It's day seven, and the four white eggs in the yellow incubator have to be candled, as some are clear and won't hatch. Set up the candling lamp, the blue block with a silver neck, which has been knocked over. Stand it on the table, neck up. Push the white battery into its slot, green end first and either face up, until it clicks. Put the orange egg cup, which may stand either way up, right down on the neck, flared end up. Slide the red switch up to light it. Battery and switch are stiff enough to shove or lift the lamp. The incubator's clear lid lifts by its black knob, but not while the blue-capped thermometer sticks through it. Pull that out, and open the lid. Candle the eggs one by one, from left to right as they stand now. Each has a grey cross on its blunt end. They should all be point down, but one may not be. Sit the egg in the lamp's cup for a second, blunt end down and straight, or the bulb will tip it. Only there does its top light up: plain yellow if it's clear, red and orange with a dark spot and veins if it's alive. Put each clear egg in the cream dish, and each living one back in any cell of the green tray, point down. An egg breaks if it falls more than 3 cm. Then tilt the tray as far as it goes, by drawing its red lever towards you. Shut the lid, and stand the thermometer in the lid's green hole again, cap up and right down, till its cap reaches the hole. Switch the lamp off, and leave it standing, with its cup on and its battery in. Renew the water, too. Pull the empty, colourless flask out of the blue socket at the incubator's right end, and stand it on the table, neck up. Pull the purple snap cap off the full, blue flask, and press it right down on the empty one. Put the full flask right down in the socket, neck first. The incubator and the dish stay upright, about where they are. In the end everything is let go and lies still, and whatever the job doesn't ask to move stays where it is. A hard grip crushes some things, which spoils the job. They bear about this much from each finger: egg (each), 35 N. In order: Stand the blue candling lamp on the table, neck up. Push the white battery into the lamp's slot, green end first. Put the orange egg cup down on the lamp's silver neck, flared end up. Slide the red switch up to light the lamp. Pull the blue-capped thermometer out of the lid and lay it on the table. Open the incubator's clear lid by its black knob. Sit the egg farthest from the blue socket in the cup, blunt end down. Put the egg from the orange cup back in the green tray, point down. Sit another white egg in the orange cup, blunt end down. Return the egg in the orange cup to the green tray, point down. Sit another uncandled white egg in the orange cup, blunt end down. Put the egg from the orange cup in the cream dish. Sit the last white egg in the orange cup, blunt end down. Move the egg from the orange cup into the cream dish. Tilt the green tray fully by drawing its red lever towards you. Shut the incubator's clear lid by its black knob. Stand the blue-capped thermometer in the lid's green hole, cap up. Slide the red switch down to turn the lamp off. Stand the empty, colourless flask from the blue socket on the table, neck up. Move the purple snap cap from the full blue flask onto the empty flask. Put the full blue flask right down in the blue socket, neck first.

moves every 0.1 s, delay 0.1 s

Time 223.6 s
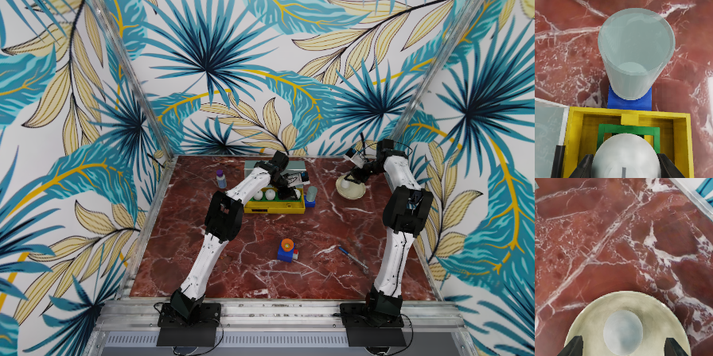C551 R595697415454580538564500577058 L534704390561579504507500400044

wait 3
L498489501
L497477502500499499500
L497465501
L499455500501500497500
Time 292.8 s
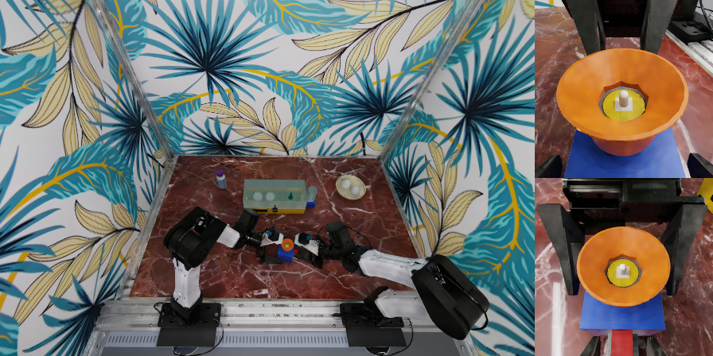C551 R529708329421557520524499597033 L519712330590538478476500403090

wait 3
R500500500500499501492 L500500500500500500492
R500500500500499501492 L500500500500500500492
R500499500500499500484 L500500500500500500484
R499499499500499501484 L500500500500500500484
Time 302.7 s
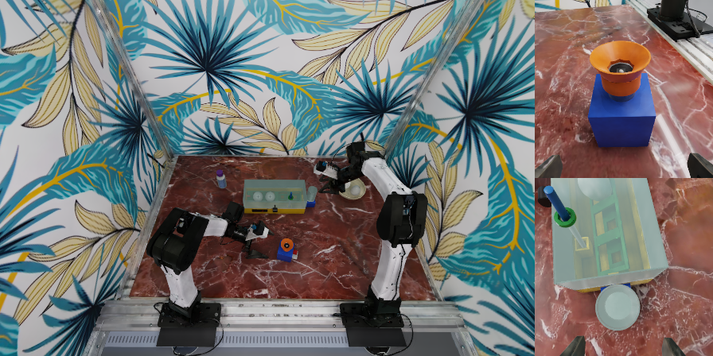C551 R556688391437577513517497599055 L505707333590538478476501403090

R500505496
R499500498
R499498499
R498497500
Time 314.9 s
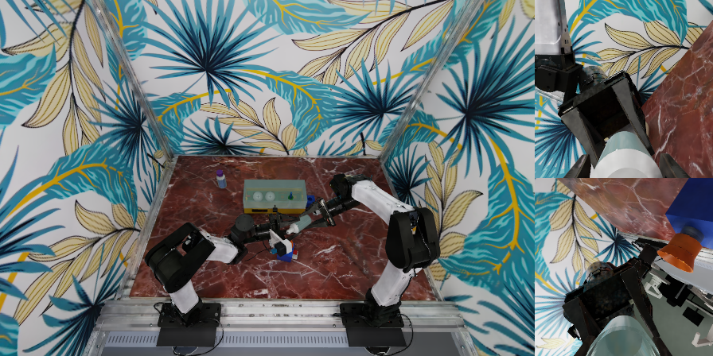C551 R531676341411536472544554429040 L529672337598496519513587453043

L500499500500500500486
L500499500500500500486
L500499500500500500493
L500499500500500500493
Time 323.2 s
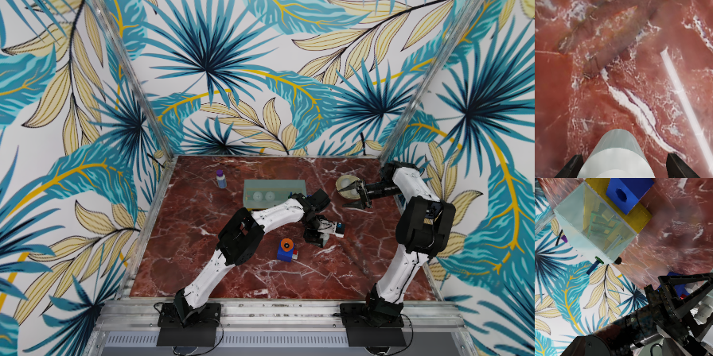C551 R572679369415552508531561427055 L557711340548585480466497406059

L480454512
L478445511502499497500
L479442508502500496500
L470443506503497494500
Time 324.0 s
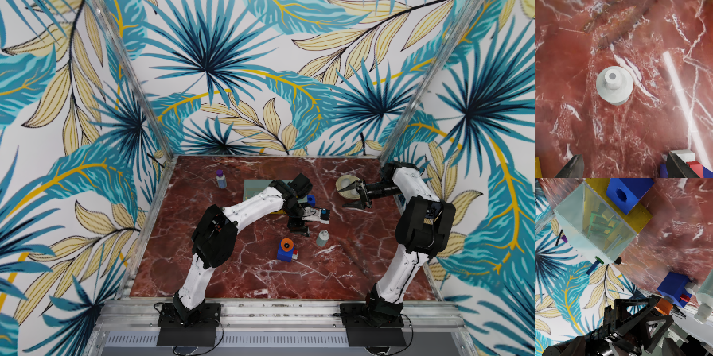C551 R572679369415552508531561427055 L537691344554583487476501403059

L475476511507493489500
L476477512507492489500
L473477513507491488500
L463477512506489488500
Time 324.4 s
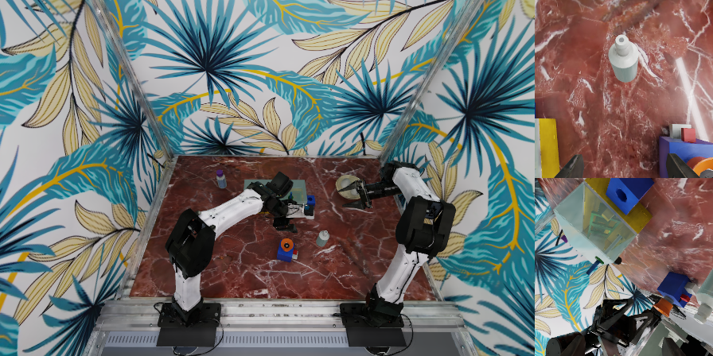C551 R572679369415552508531561427055 L527689346560580496484507402059

L473476513506491489500
L474475514507491489500
L472478513507491488500
L463482512506489488500
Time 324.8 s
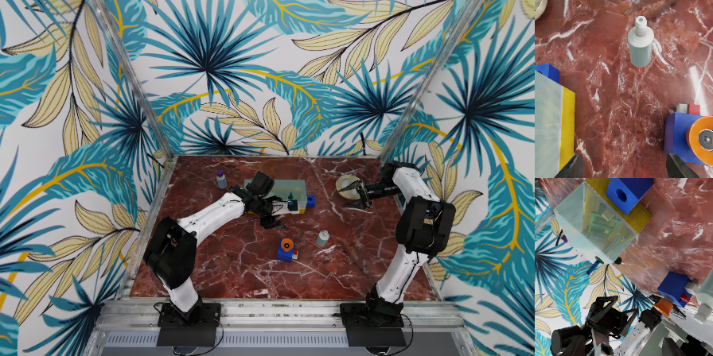C551 R572679369415552508531561427055 L516686350566575505495512401059

L471481513506491490500
L473480515507491489500
L472482515507490489500
L464485514507488488500
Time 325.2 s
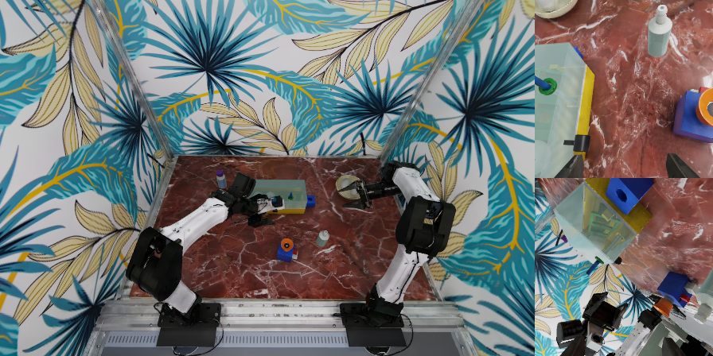C551 R572679369415552508531561427055 L505684353570569516507515401059

L471484514507490490500
L473483516508491490500
L472485518508491489500
L464489520507488489500
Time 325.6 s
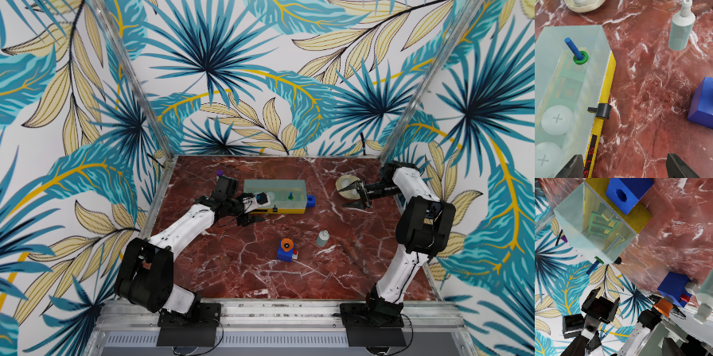C551 R572680369415552508531561427055 L495684358573563527520517404059

L473488516506491491500
L476487517507491491500
L475488519508491490500
L467492521508488489500
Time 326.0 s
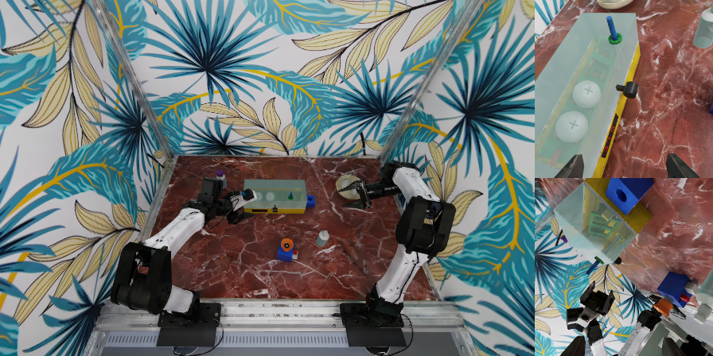C551 R572680369415552508531561427055 L485685363573557537533517407059

L462494526508486489500
L465495528508486489500
L466496530508487488500
L467502531507487488500
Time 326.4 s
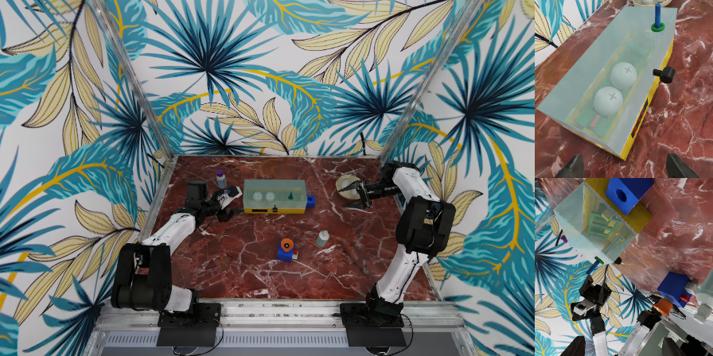C551 R572680369415552508531561427055 L472686371571549551549517415059

L467505532507487489500
L468504532507487489500
L478497525507490492500
L478498526507490492500
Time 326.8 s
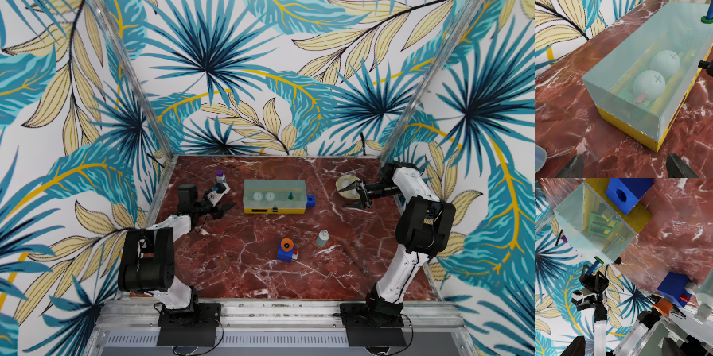C551 R572680369415552508531561427055 L462692379567542561562513423059

L476500528508489492500
L469508532507487491500
L475505525505489493500
L476502526506489493500
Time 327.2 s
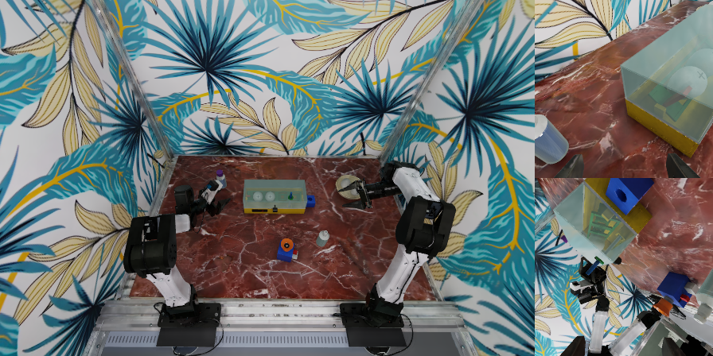C551 R572680369415552508531561427055 L455698386564536568571508430059

L475500530507488493500
L470505534507486492500
L472502531507487494500
L474496529508488495500
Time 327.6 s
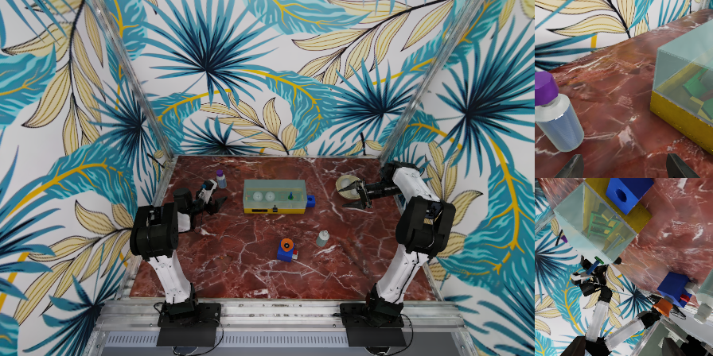C551 R572680369415552508531561427055 L450704392560531574577502437059

L477491528509489496500
L478493527508489497500
L480496523506490497500
L482496519505491498500
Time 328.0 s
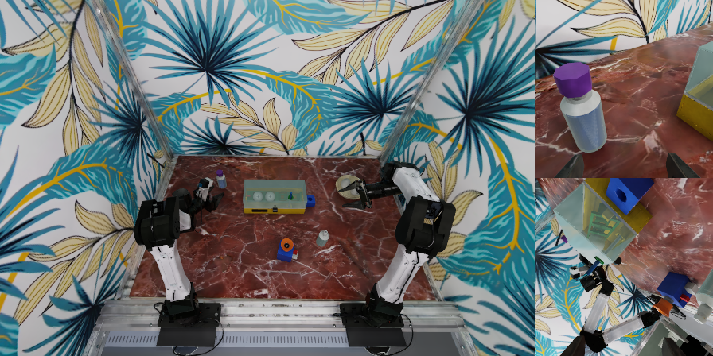C551 R572680369415552508531561427055 L446705398556526579582500442059

L483494517505492498500
L483495516505492498500
L483495515505493499500
L484497514504493499500
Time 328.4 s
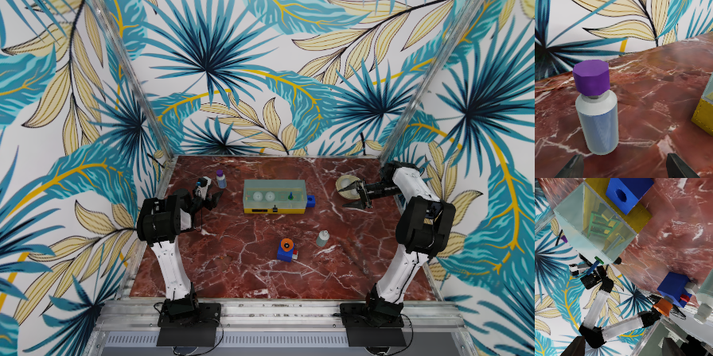C551 R572680369415552508531561427055 L444706401554524581584499445059

L484496514504493499500
L486495512504494499500
L487494510504494500500
L489493508504495500500
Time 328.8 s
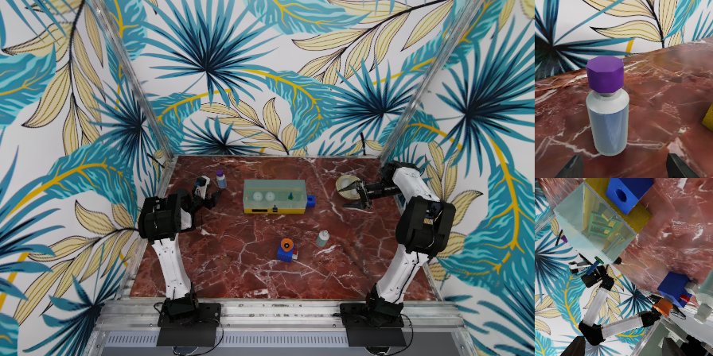C551 R572680369415552508531561427055 L443707403552523582585497447059

L489493507504495501500
L490494507504496501500
L490494507503496501500
L491495506503496501500
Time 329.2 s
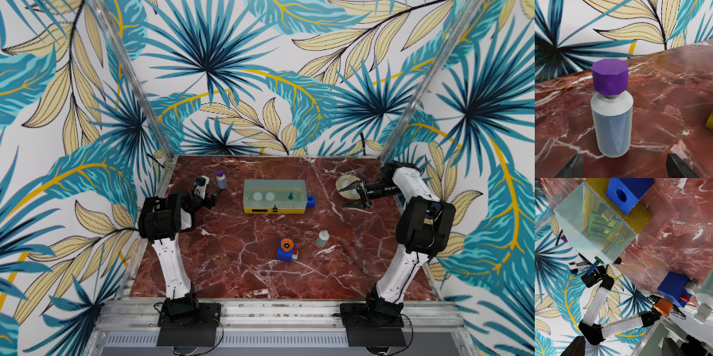C551 R572680369415552508531561427055 L442707404551522583586499448059

L494496504502497501500
L497498502
hold
hold
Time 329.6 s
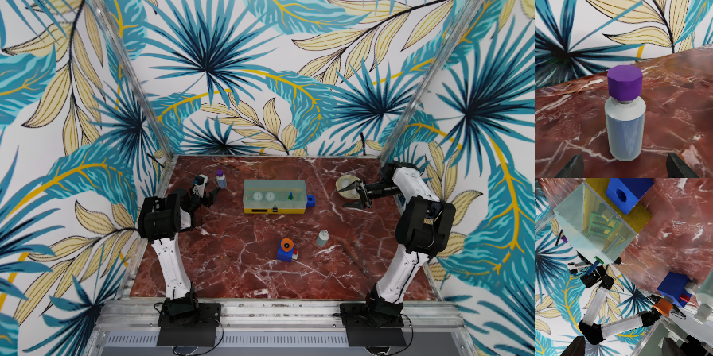C551 R572680369415552508531561427055 L440705405548521585587500451059

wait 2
L507503508
L514505516500501500500
L514505515
L516506515
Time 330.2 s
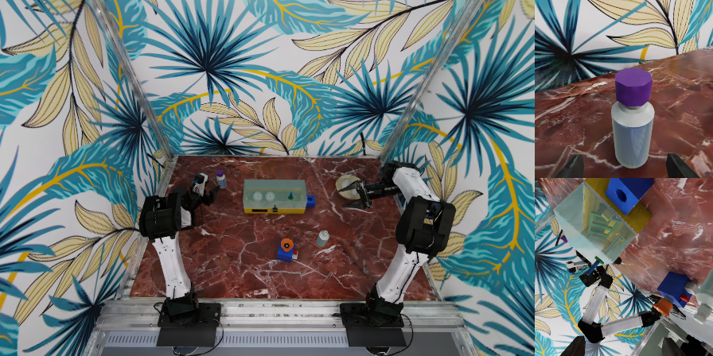C551 R572680369415552508531561427055 L441706409547520586587501451059

L515506513
L513507515
L511507509497501499500
L510508507496501499500
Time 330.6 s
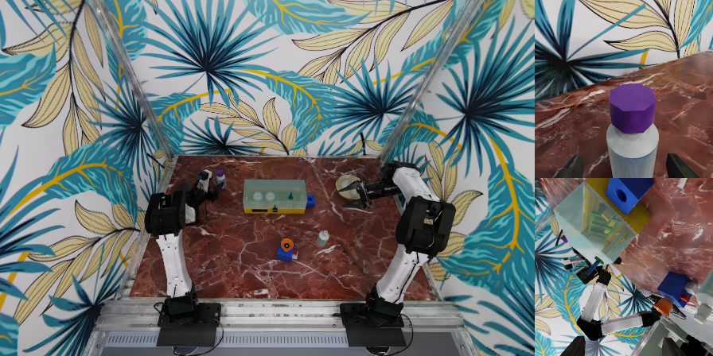C551 R572680369415552508531561427055 L444706413548518586587502451059

L510509506496501499500
L511509507496501499500
L512509506496501499500
L511509505496501499500
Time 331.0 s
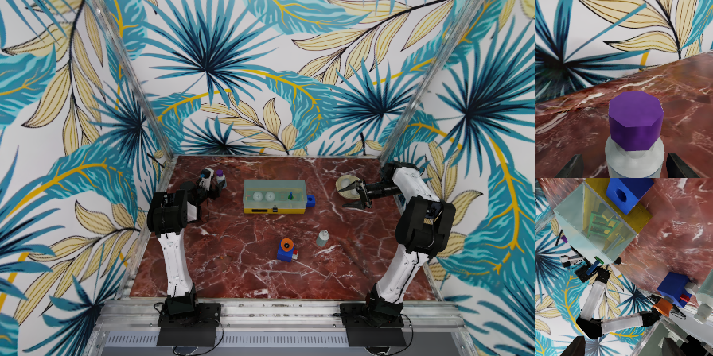C551 R572680369415552508531561427055 L445707416548519585587502450059

L510508506497501499500
L509508505497501499500
L508508502497501499500
L508507499497501499500
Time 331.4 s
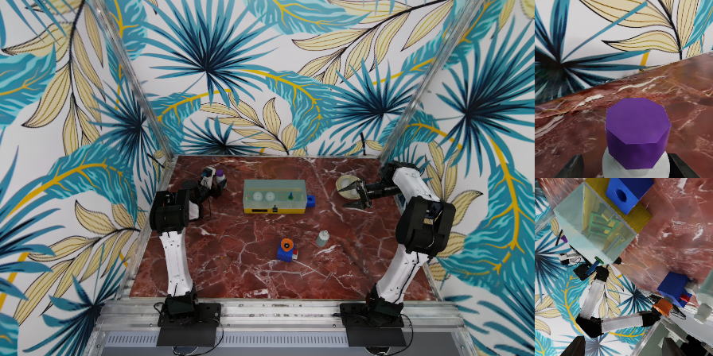C551 R572680369415552508531561427055 L446707418548519586587502451059

L507506499497501499500
L507505499497501500500
L507505499
L506505499
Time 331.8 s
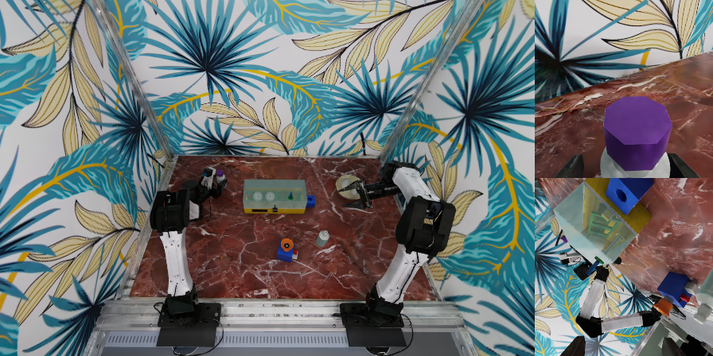C551 R572680369415552508531561427055 L447708418548520585587501451059

L504503499
hold
hold
hold
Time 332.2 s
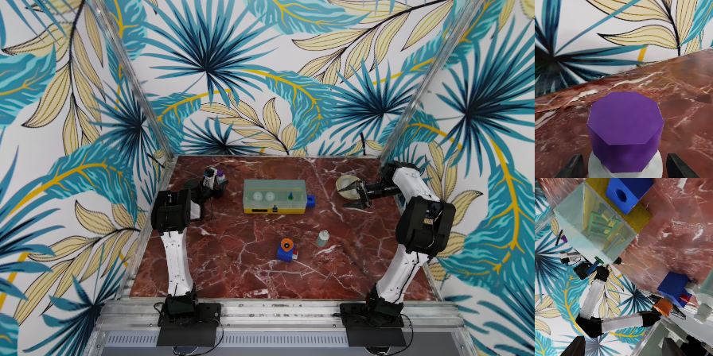C551 R572680369415552508531561427055 L448709418549521585587500450059

hold
hold
L500499500501500500492
L500499500500500500492
L500499500500500500484
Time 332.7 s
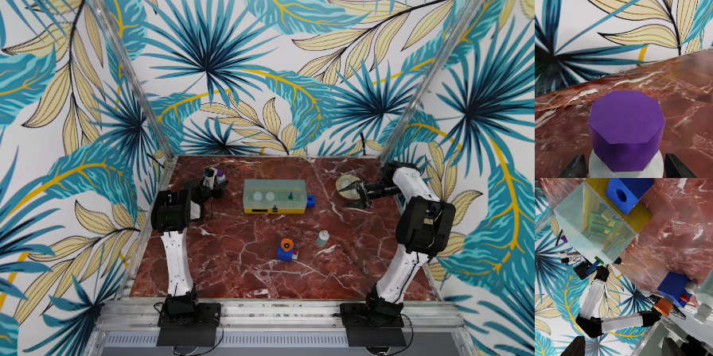C551 R572680369415552508531561427055 L448709418549521585587500450052

L500499500500500500484
L500499500500500500484
L500499500500500500484
L500499500500500500492
